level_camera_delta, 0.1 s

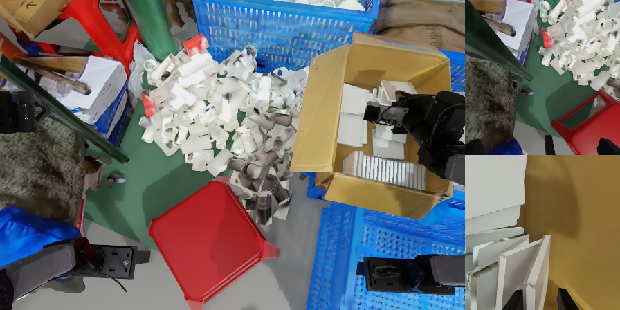R 425 699 379, -1 53 85, 1 -85 53, 29. L -410 483 249, 2 87 50, 100 -1 -3, 92. Camera 794, -2 95 31, 100 2 0

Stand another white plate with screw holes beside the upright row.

R501498501500501500501 L500500500
